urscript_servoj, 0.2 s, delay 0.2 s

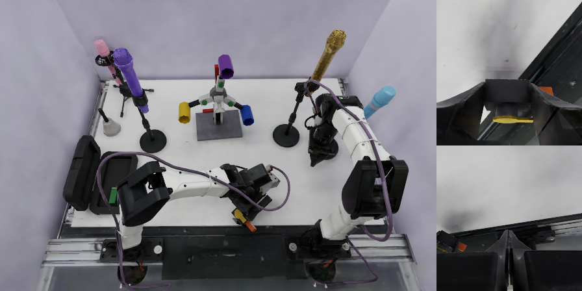R joints -1 94 79 -77 0 13, 250 -299 151, -1 0 -100, -23 -97 0, 0. L joints -69 110 75 -34 7 -19, 117 -77 51, 2 -36 -93, -79 -58 21, 60. Camera -157 12 948, 51 1 -86, -1 -100 -1
servoj([-0.0173, 1.6331, 1.3821, -1.3448, -0.0047, 0.2284]) # right
rq_move(255) # right
servoj([-1.2032, 1.9234, 1.3041, -0.5964, 0.1201, -0.3269]) # left
rq_move(89) # left

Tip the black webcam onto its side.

servoj([-1.1585, 1.8025, 1.1055, -0.1727, 0.3058, -0.1048]) # left
rq_move(201) # left
